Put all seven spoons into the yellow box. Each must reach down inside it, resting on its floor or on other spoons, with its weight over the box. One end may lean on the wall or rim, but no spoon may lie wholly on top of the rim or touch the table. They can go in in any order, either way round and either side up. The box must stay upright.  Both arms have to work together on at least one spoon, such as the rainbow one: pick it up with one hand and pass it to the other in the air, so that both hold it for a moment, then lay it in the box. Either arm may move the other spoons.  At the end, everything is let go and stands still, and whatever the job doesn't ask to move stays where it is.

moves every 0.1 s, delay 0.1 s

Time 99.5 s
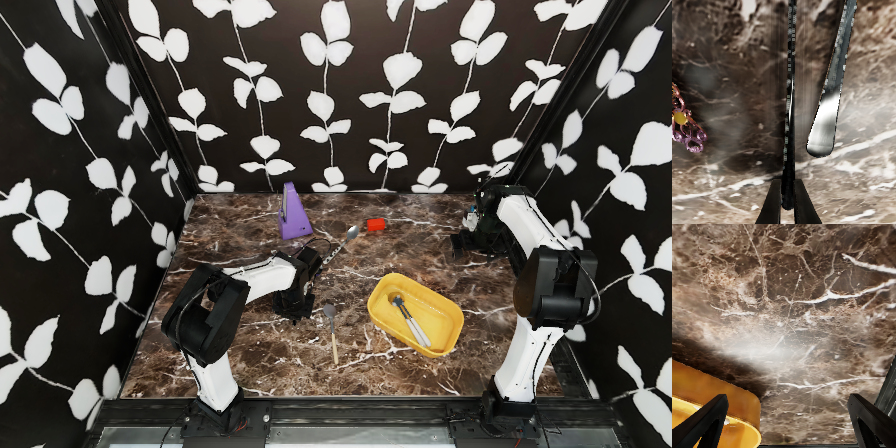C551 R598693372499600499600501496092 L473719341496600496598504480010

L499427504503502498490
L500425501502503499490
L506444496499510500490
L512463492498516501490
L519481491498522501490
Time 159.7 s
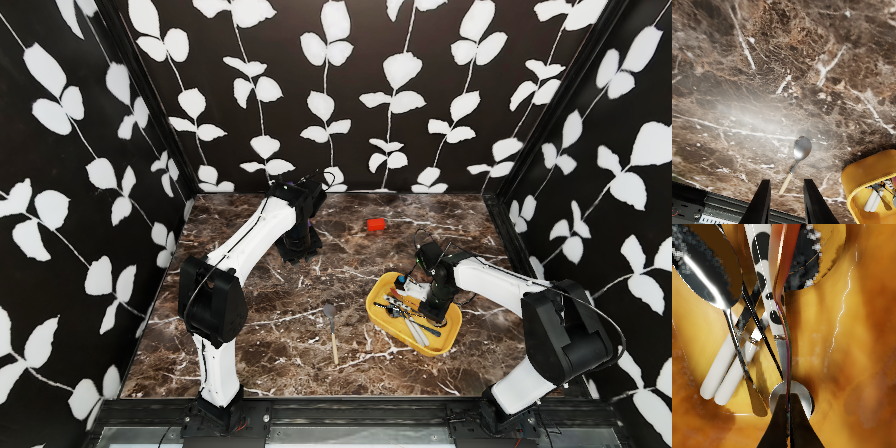C551 R567713340500600499556501583002 L479681362501600502590499544025

hold
hold
hold
hold
R500500499500500500523
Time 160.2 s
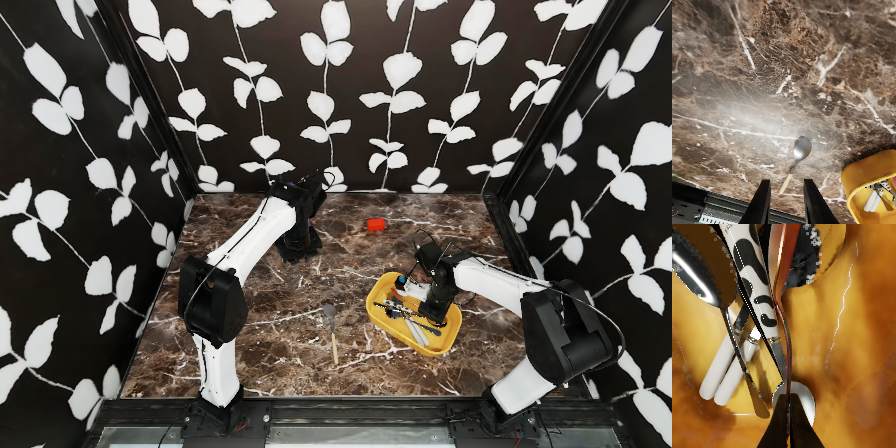C551 R568713340500600499557501582002 L479681362501600502590499544025

R500500499500500500523
R500500499500500500516
hold
hold
hold
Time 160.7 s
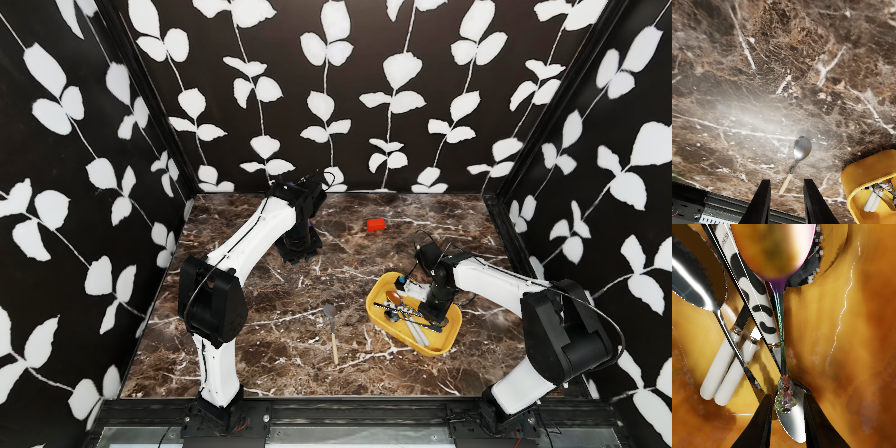C551 R568713340500600498557501582023 L479681362501600502590499544025

R500491500
R499482500
R490466499501504500500
R479450500502508501500
R461444495503514502506
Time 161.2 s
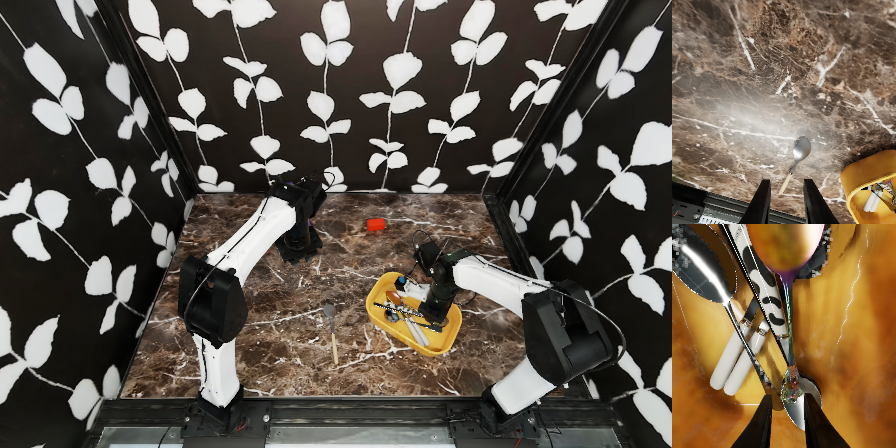C551 R566710339502600496558502582023 L479681362501600502590498544025

R451446488502521501506
R452461482500523500508
R458473482499524500505
R464484485498525499500
R475491491497520499500
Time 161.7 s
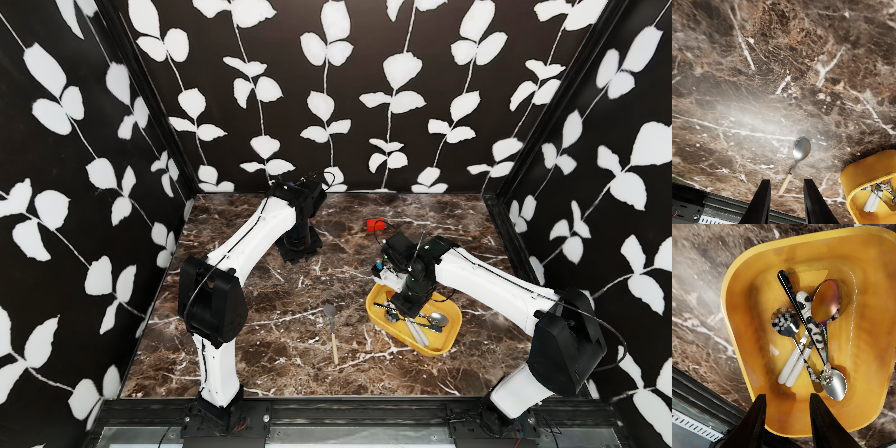C551 R546693335499600500571500571032 L479681362501600502590498544025

R471493493499519499505
R467494493500519500505
R458495492501519501500
R465496494501516501500
R466498496501517501500
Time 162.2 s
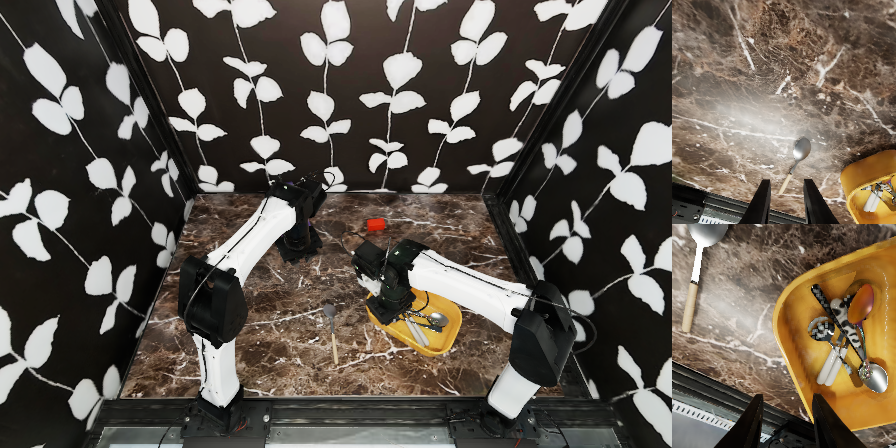C551 R532692330501600498583500556037 L479681362501600502590498544025

R464500495501518501500
R457502493501519501500
R466502495501515501500
R470509496501516502508
R471515496501518502508
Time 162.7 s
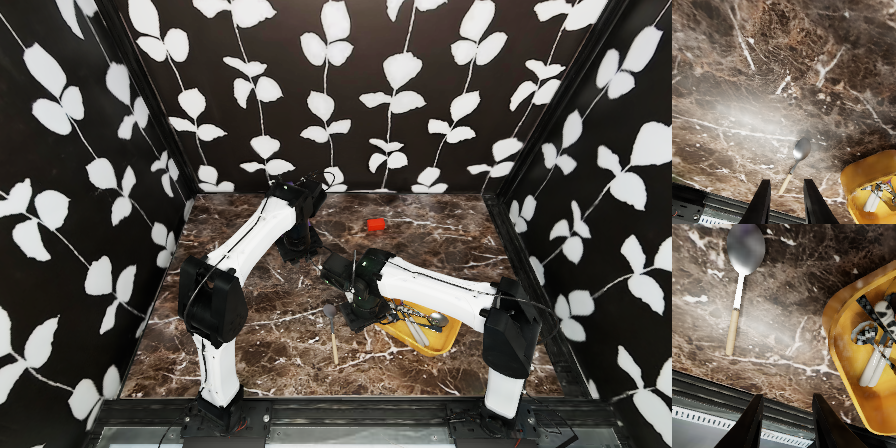C551 R519695326502600498591499541038 L479681362501600502590498544025

R464521496501519503500
R465517497502515503500
R466519499502515504500
R466521500502515505500
R464525499502515505500
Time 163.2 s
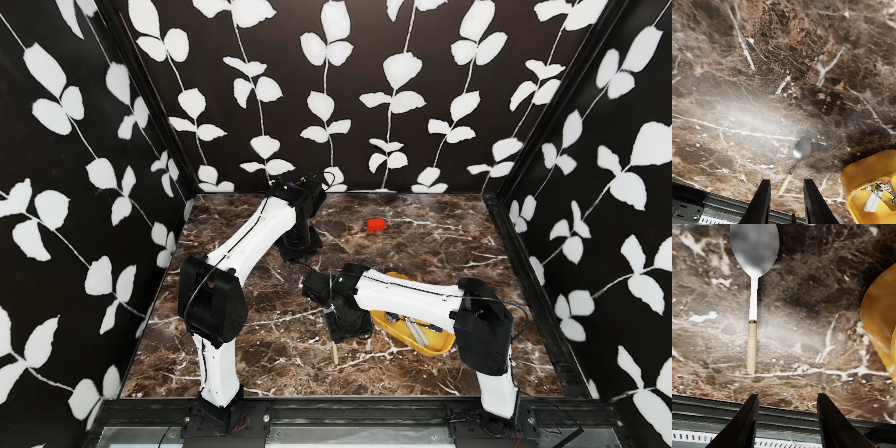C551 R510703322504600497597497524044 L479682362501600502590498544025

R469528500502512505500
R476525502502509505500
R482520505502507505500
R488518505502505504500
R492519504501503502500
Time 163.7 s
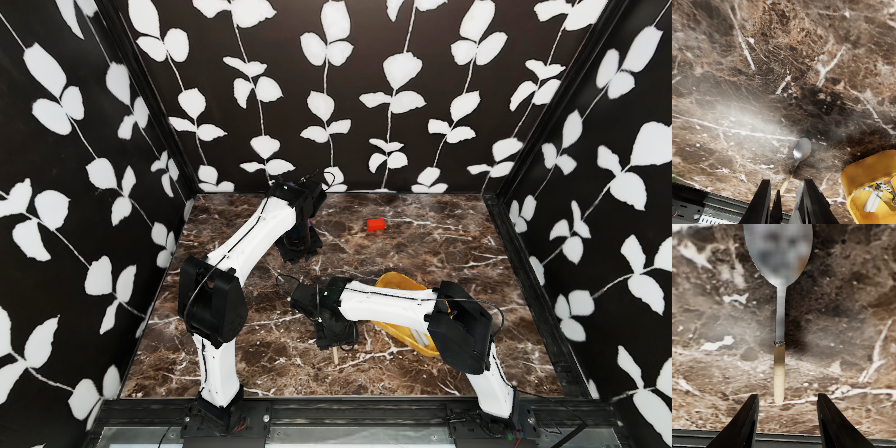C551 R503713321502600498599499513044 L479682362501600502590498544025

R494517503
R494515503
R495513502
R495510502
R496511503
